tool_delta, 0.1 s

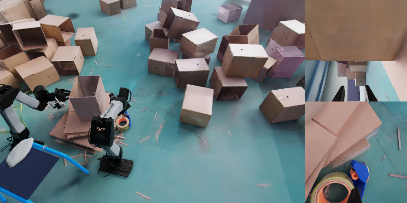R -209 948 746, -18 86 48, 75 -19 63, 0. L -574 908 854, 97 0 25, 0 100 0, 28. Camera 1079, 0 76 65, 100 -1 0

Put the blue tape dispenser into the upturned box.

R479484501506476520500 L500500500500500500501
